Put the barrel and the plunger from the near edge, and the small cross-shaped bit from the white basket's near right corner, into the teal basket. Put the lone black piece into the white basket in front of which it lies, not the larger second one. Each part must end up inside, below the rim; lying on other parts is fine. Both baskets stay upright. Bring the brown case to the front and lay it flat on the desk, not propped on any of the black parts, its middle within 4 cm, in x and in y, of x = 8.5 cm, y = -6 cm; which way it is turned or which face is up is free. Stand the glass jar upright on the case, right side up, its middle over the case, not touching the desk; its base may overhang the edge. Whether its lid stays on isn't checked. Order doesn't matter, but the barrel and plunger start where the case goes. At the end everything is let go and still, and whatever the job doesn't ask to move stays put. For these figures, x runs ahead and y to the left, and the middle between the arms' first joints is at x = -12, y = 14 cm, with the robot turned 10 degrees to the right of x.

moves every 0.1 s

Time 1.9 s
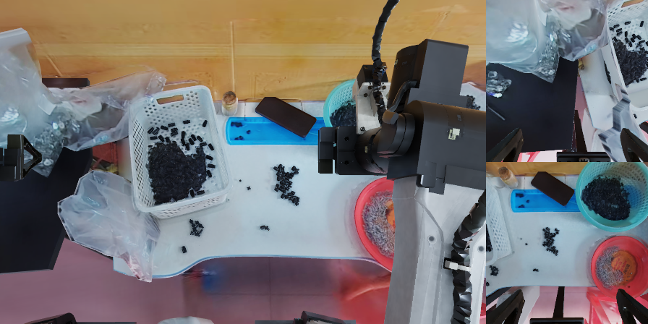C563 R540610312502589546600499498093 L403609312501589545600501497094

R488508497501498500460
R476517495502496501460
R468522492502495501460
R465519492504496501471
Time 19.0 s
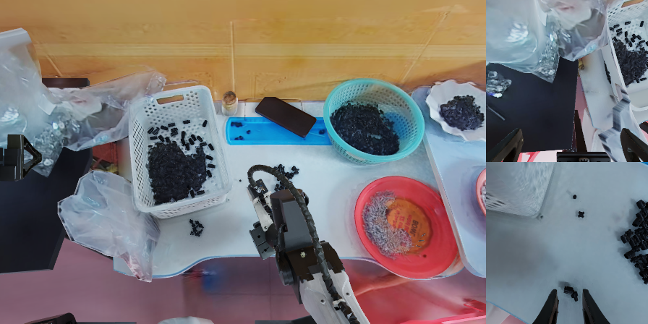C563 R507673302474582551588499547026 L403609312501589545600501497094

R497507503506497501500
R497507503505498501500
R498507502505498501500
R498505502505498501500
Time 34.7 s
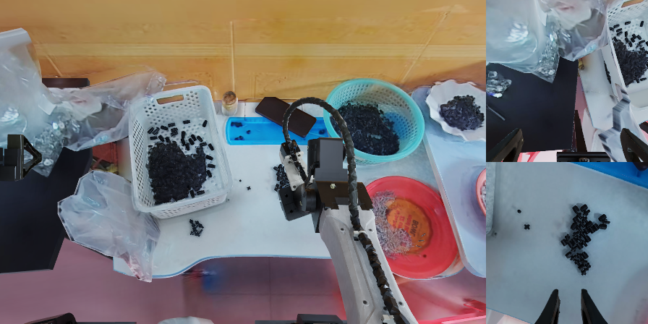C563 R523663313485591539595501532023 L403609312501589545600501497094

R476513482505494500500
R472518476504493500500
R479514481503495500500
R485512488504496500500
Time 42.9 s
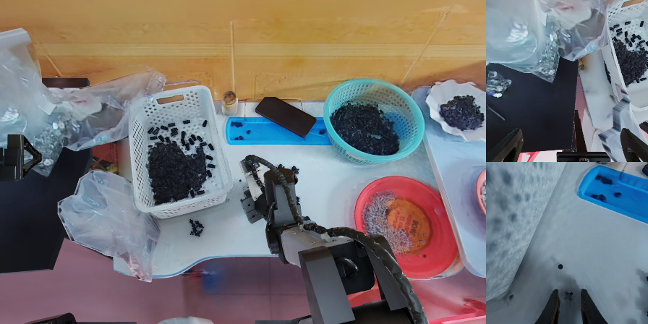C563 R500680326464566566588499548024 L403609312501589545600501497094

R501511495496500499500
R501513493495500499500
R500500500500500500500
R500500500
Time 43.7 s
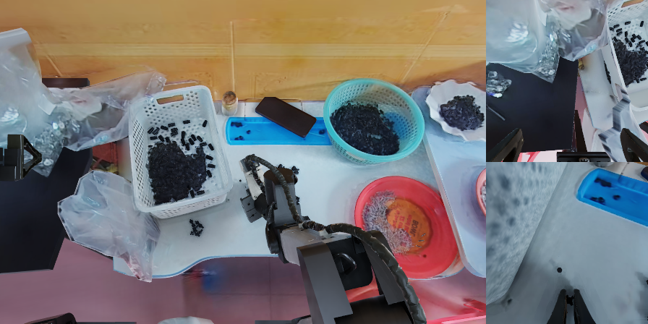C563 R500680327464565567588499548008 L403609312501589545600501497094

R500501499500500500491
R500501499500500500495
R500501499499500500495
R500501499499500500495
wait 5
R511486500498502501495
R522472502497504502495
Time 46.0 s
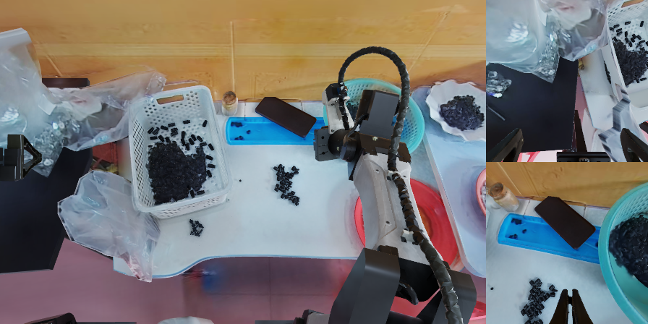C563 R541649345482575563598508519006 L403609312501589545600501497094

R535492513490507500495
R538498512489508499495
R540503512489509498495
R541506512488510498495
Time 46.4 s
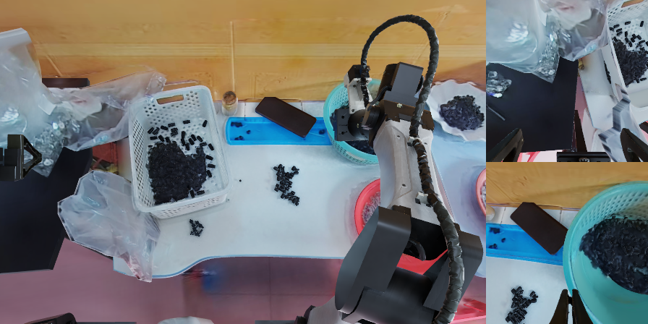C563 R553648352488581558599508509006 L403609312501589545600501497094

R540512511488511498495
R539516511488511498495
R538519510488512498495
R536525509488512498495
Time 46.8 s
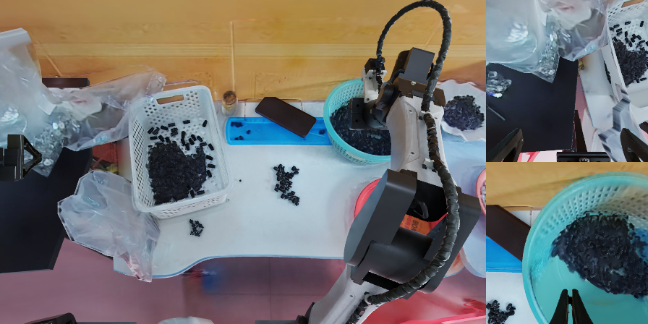C563 R565653359496586550600505498006 L403609312501589545600501497094

R534528508488513498495
R531528506489512499495
R523520503491509499495
R518518500493508499495
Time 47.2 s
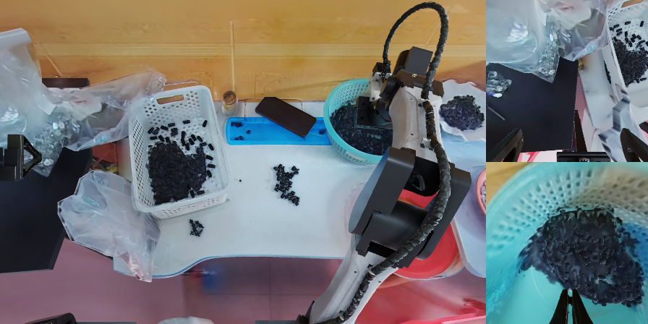C563 R572662362502591541599503488006 L403609312501589545600501497094

R514516499494508499495
R512516500494507499495
R511516501495507499495
R509514500495506499495
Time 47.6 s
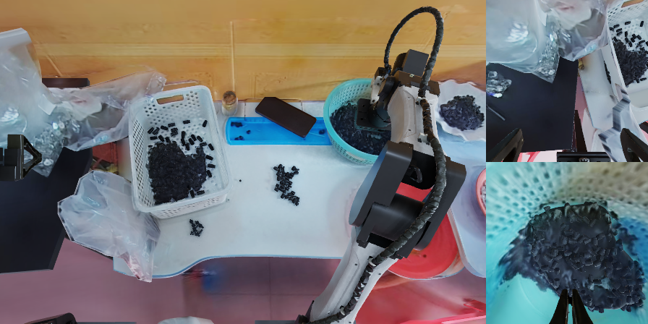C563 R575667362506593536598501481006 L403609312501589545600501497094

R508511499496505499495
R508508500497504499495
R508508500497504500495
R507509501497503500495
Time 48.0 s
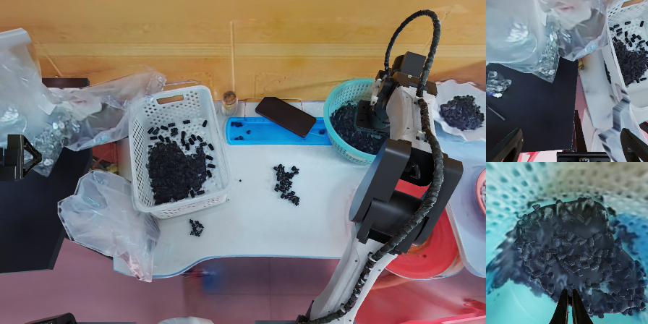C563 R577669363508594534597500478006 L403609312501589545600501497094

R506509500497503500495
R504507499497502500495
R504503499
R504501499
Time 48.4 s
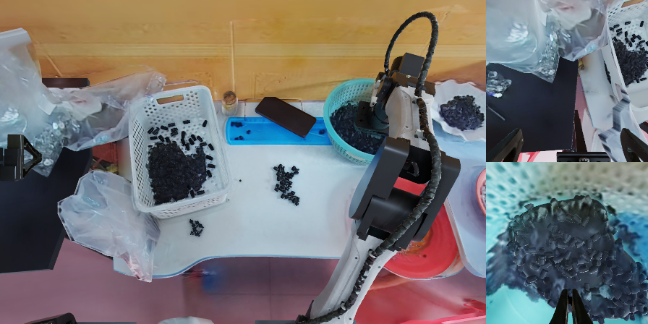C563 R577671363508594532597500476006 L403609312501589545600501497094

R503501499
R503502498
R503502499
R503502498
R502502499
R502502499
R502502499
R503502498
R503502498
R502501499
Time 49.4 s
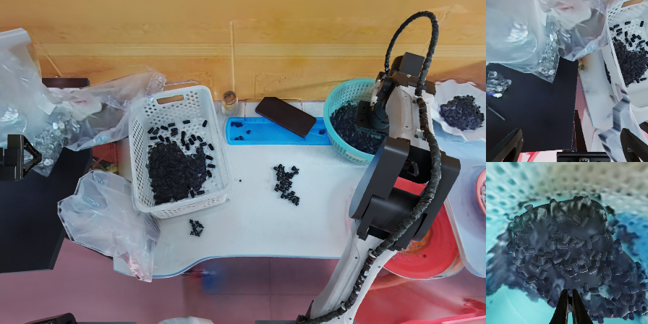C563 R577671363509594532597499476006 L403609312501589545600501497094

R502501499
R502501499
R502501499
R501502500
R502501500
R501501500
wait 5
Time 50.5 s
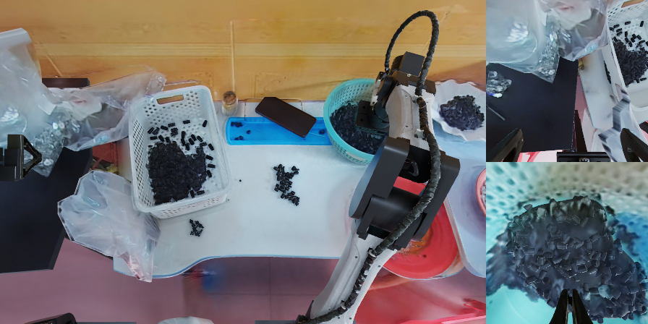C563 R577671363508595532597499476006 L403609312501589545600501497094

hold
R501501500500500500517
R501501500500500500517
R497488502502494500513
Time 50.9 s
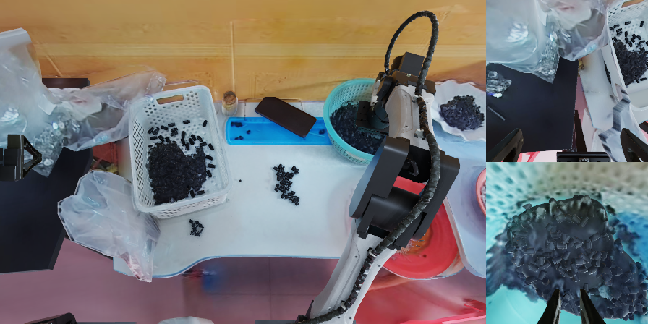C563 R577671363508595531597499476021 L403609312501589545600501497094

R494475503504487500500
R486462507506480499500
R477453510508476499500
R466448512510473499500
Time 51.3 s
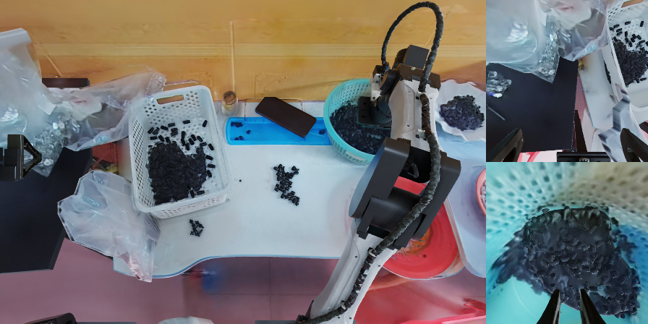C563 R576666364505594534599499490021 L403609312501589545600501497094

R458444513511471498500
R451445514512471498500
R448449515512472498500
R459459511510477499500
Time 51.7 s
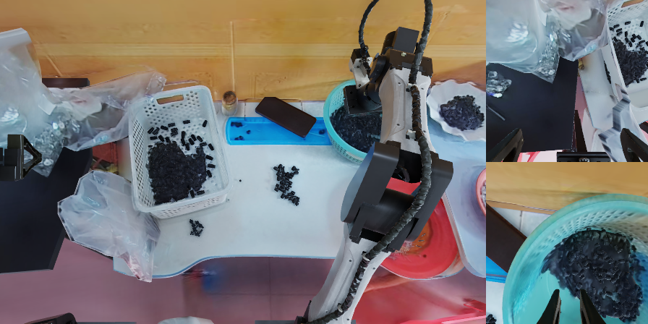C563 R563656369497591540599497515021 L403609312501589545600501497094

R460466510509478499540
R458471510510478499540
R462473508509481499540
R456477510510479499533
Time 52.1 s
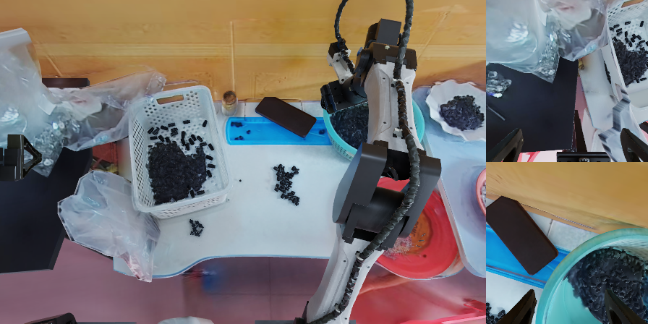C563 R553653371490590542595495532077 L403609312501589545600501497094

R454481512511478499524
R460485511510481500508
R460493512510480501500
R461499514510480501500
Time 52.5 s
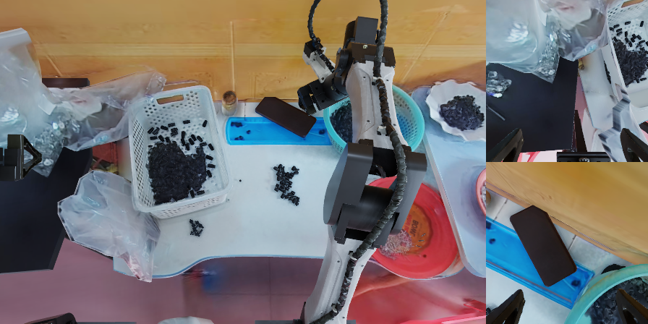C563 R542653374483588545588493548092 L403609312501589545600501497094

R463504514509480501500
R463512516508480503500
R465523518506480504500
R468533517504481505500
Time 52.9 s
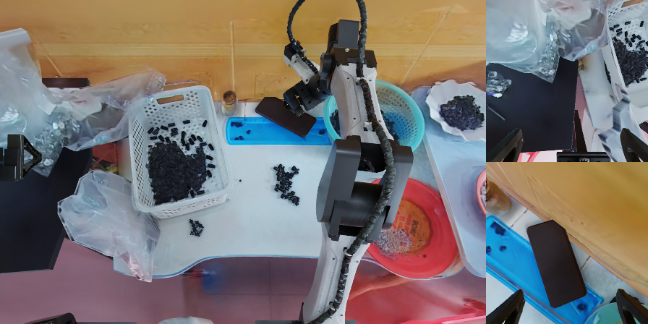C563 R533658378475586545579491561092 L403609312501589545600501497094

R475527513503485504500
R480518512505487505500
R484508512506489505500
R486507512506489506500
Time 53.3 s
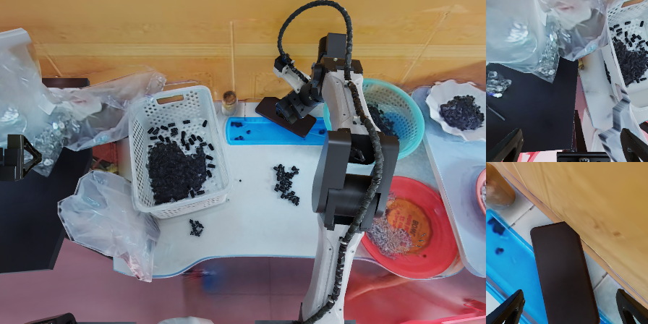C563 R529667380468585542573493568092 L403609312501589545600501497094

R487509510504490506500
R488509507503491506500
R489507506503493505500
R490504505503493505500
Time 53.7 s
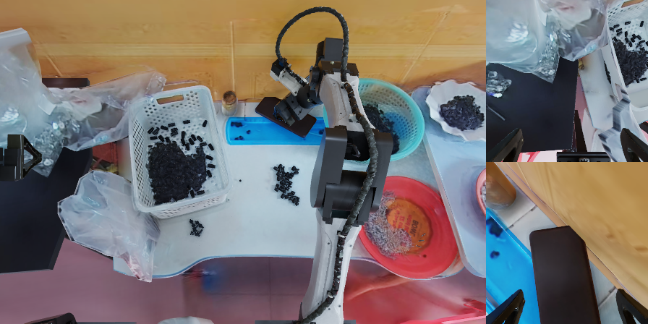C563 R527672382464584540569496572092 L403609312501589545600501497094

R491503505503494504500
R491503505503494505500
R491504504503494505500
R492501504503495504500
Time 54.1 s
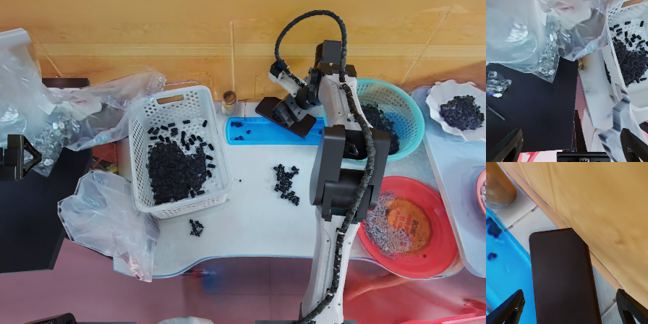C563 R526674383461584539567497574092 L403609312501589545600501497094

R493499503503495504500
R493496503503496503500
R494495503503496503500
R493496502503496503500
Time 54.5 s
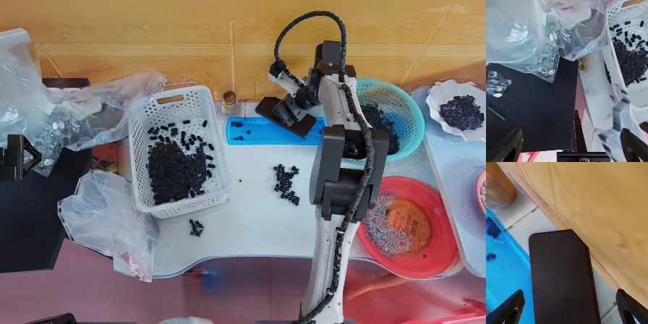C563 R526674383461583539566496575092 L403609312501589545600501497094

R494497502502497503500
R494498501502497503500
R494498501502497503500
R494498501502497503500
R494498501502497503500
R494498501502497503500
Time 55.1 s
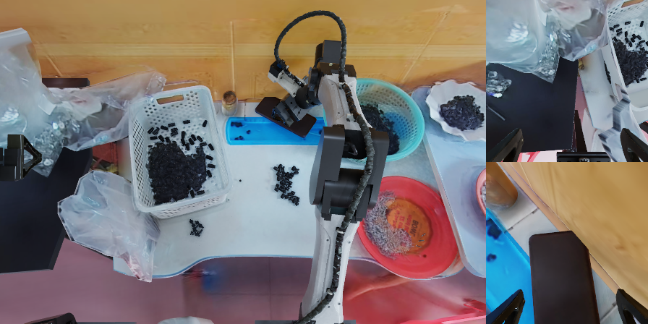C563 R525674383460583539566496575092 L403609312501589545600501497094

R495498500502497503500
R496499500501498502500
R498500499
R498501499
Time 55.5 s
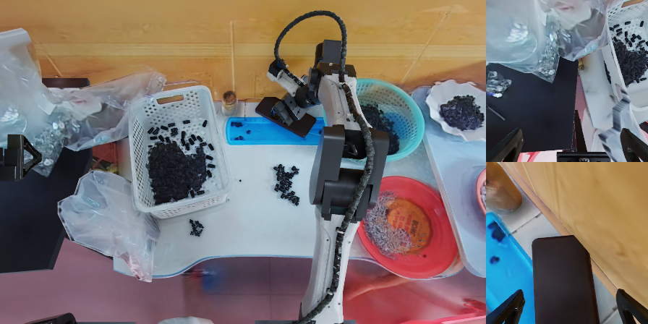C563 R524673384458581540565496576092 L403609312501589545600501497094

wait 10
R502503498499500501500
R504506496498500501500
R505508495
R505509494496500501500
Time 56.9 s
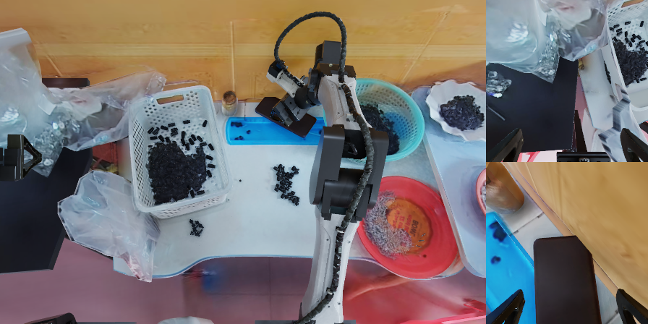C563 R524674383457581539564497577092 L403609312501589545600501497094

R505508494497501501500
R504509495496501501500
R503508496497501500500
R502509496497500500500
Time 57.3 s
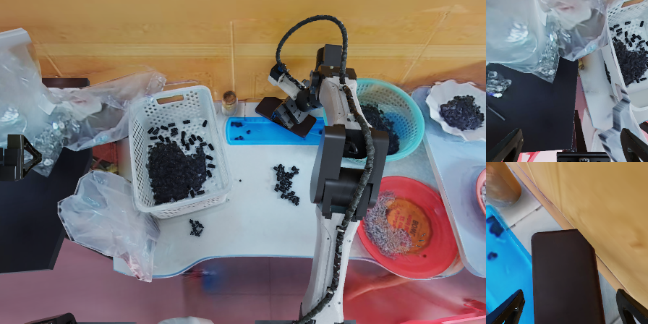C563 R525677382457582537564499577092 L403609312501589545600501497094

R502510496497500500500
R502507496497501500500
R502507496497501500500
R502507496497501500500
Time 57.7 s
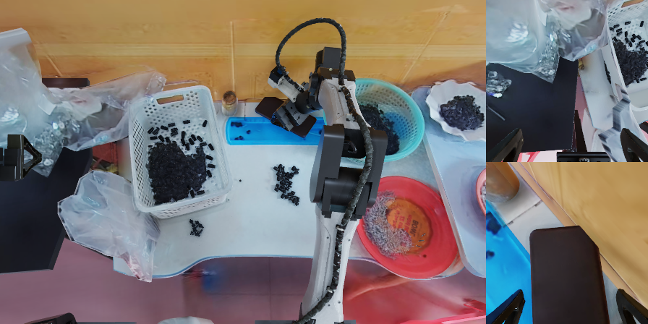C563 R525679382456582536564500577092 L403609312501589545600501497094

R502508496497501500500
R502510496496501501500
R502510496496501501500
R502510496496501500500
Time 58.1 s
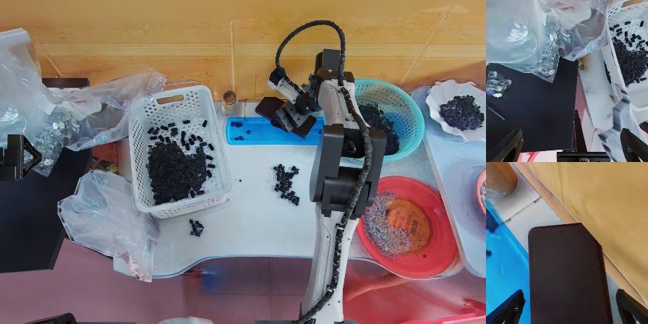C563 R525680382456582535564501577092 L403609312501589545600501497094

R500500500500500500500
hold
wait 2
R500501499500500500460
R500501499500500500460
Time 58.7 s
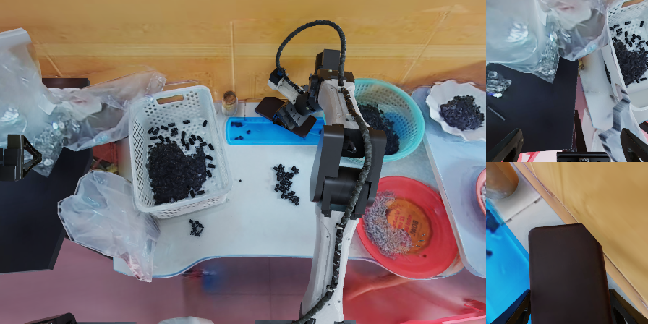C563 R525680382456582535564501577076 L403609312501589545600501497094

R500501499500500500460
R501501500500501500460
R500501500500501500460
hold
R495493489497496496490
R490485479494492491490
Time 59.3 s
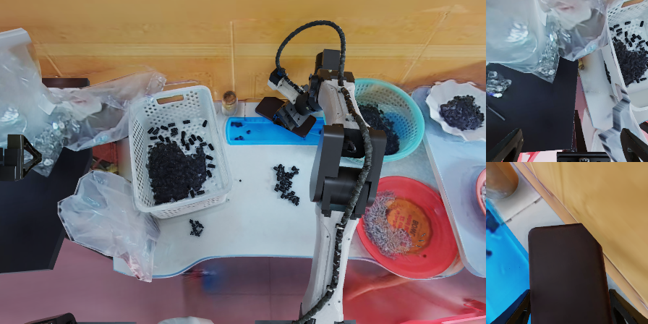C563 R525680382455582535563501578076 L403609312501589545600501497094

R482474463492490488490
R474462448490488485490
R475458442492489487490
R482455448496491489490
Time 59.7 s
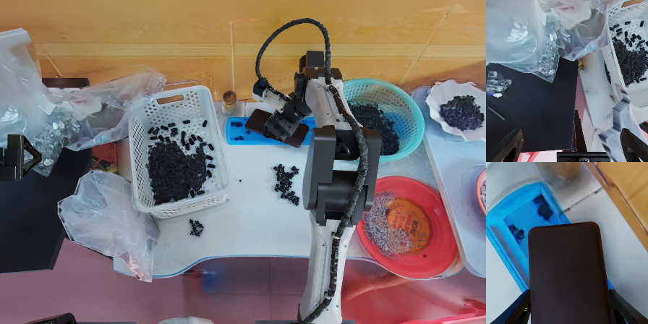C563 R516676367460590520553505584077 L403609312501589545600501497094

R493455456500494492490
R501459460503496493490
R502463459503497495490
R501466458504497496490
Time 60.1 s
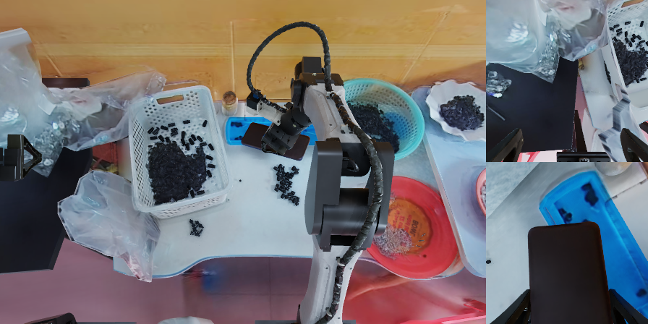C563 R515669352463592515550506587076 L403609312501589545600501497094

R502468460505497497490
R503471460506496497490
R504473460507496498490
R504477460507496499490
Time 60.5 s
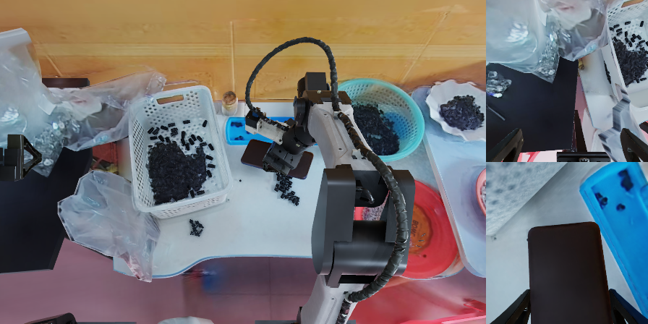C563 R515666337463592513546506589076 L403609312501589545600501497094

R505480460507496500490
R504483460507496501490
R502484475507497501490
R498487475507496503490
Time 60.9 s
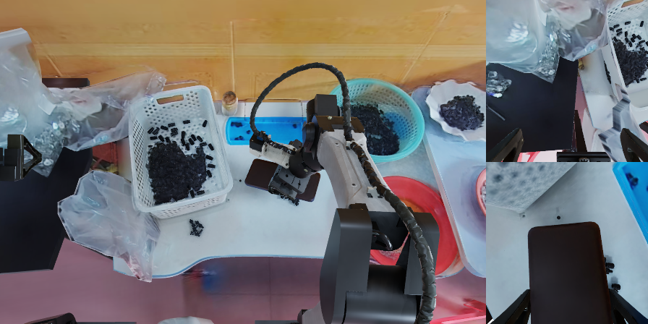C563 R517665325463592514544504590076 L403609312501589545600501497094

R496490472507494504490
R495494461506494505490
R496491473506495504490
R492495477507493505490
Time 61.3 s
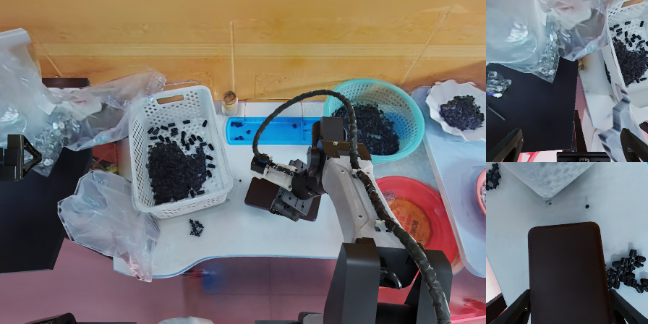C563 R516666314459590513539504592076 L403609312501589545600501497094

R489501477508491506490
R487508469506490507490
R490502477506492506490
R490501488508492506490
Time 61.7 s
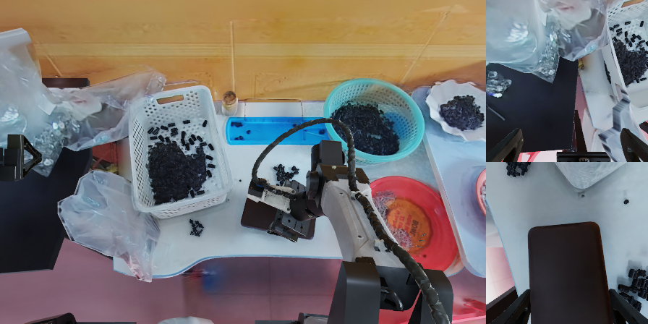C563 R514672304454588510531506595076 L403609312501589545600501497094

R491502495508492506490
R490505495507492506490
R491504495506492506490
R492503497505493506490
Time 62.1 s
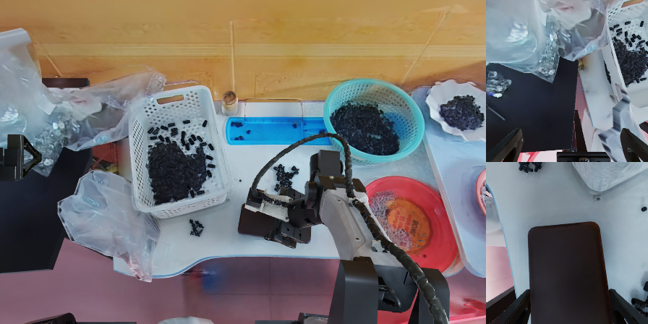C563 R512675301449586510524503597076 L403609312501589545600501497094

R494500498504495505490
R495500499503496504490
R495500500503496504490
R495502499502496504490
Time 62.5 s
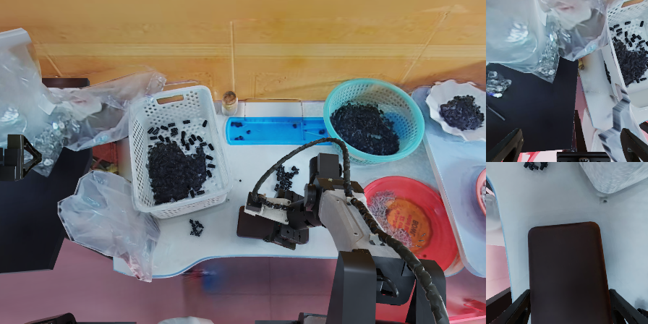C563 R511677301447584510519501598076 L403609312501589545600501497094

R496504498502496504490
R496504498502496504490
R496500499502497504490
R496497500501498504490
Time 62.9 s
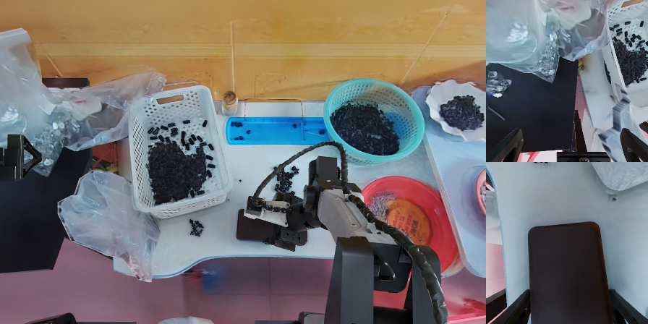C563 R510680301446584508516501599076 L403609312501589545600501497094

R497495500501499503490
R497494499
R498494499
R498494499
R498494499
R498494499
R498494499
R498494499
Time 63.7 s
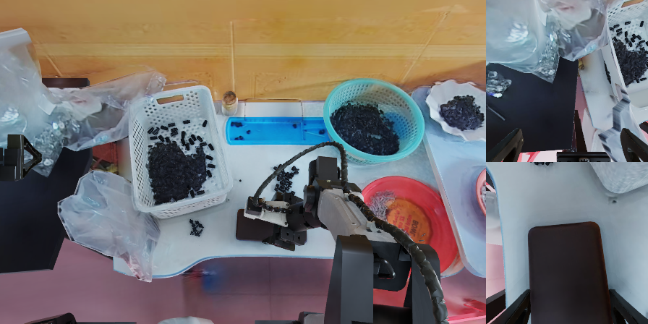C563 R510680301445583508515500599076 L403609312501589545600501497094

R498495499
R499495499
R499496500
R500496500
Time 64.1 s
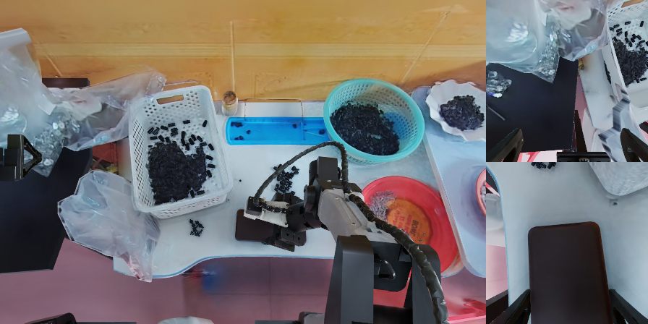C563 R510680300444582508515501599076 L403609312501589545600501497094

R500496501
R500496501
R500496501
R500496501
R500497501
R500497501
R500498501
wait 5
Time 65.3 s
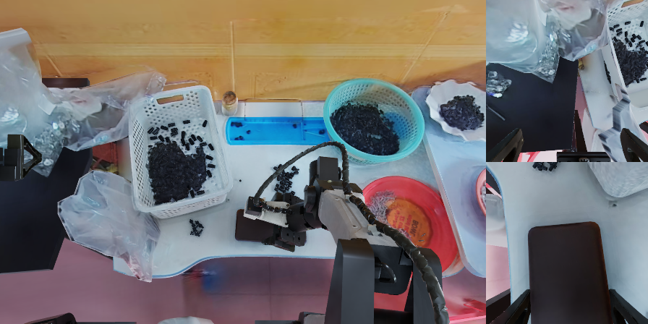C563 R510679300444582508515501599076 L403609312501589545600501497094

R500499501500500500518
R500499502500500500518
R500484510499503504516
R500469518498506508500
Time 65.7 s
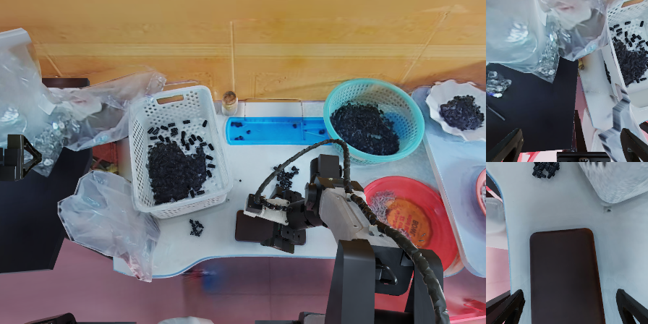C563 R509676302441580509516500599092 L403609312501589545600501497094

R500467529497508509500
R498474532496509510500
R496484530493508510500
R496494531492508509472
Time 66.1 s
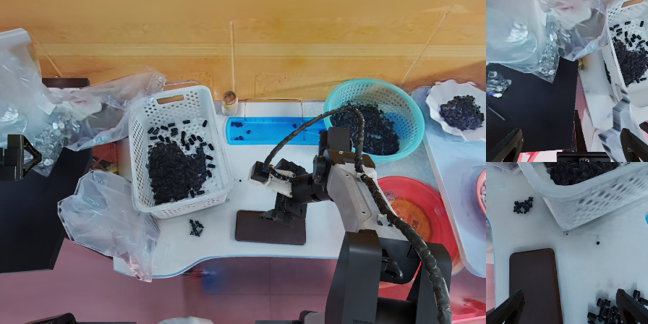C563 R509665315435574516522499597086 L403609312501589545600501497094

R496496536494509509472
R496497539496509508485
R496499542498509508500
R496500546499509507500
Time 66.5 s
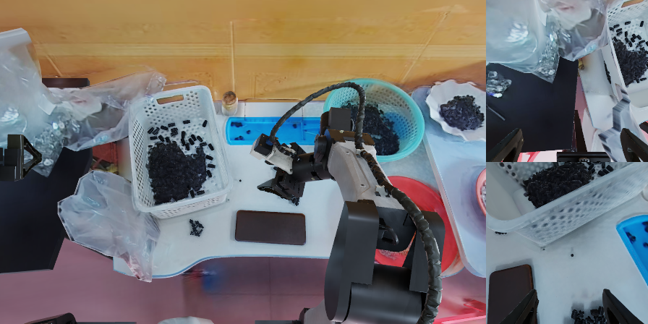C563 R508661327430568520530503595066 L403609312501589545600501497094

R495502548500508506500
R495503549501508506500
R494503550502508506500
R495504550502508506500
